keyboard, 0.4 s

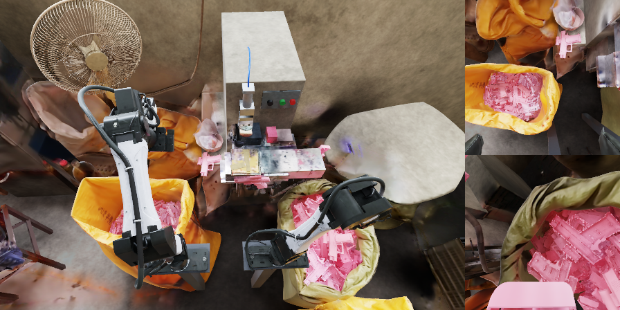R 434 954 394, 0 77 64, 71 45 -54, 48. L -231 613 445, -3 87 49, 100 3 2, 92. Camera 888, 1 84 55, 100 -1 0

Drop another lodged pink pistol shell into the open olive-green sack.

R> d11 f43 s38 k4 e5 j3 x45
